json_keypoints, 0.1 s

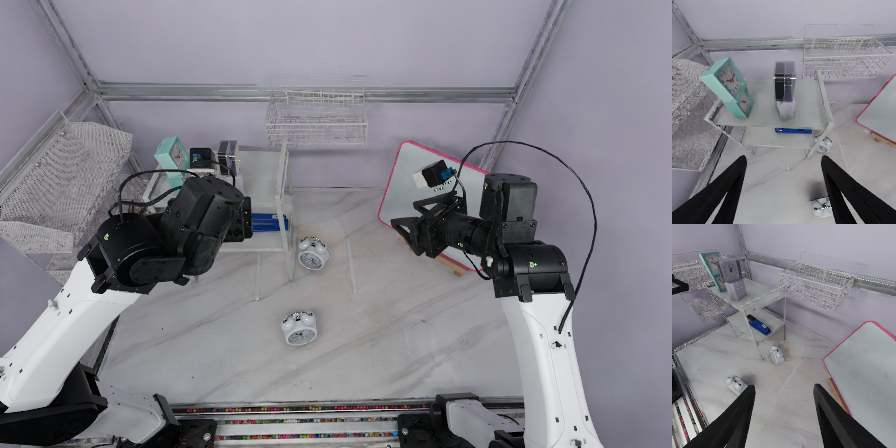R 286 -198 411, 70 59 -42, 65 -76 0, 59. L 292 144 434, 88 10 -46, 8 -100 -6, 77. Camera -124 -47 879, 64 -3 -77, -2 -100 1
{"right": {"points": [202.2, -268.2, 461.2, 260.1, -167.7, 411.1, 311.1, -228.0, 411.3]}, "left": {"points": [186.5, 132.6, 489.2, 296.2, 95.9, 431.0, 288.6, 192.7, 436.8]}}

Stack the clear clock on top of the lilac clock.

{"right": {"points": [202.2, -268.2, 461.1, 259.9, -167.4, 411.0, 311.4, -228.3, 411.2]}, "left": {"points": [186.8, 133.3, 492.9, 297.3, 95.6, 436.6, 289.4, 192.7, 440.7]}}
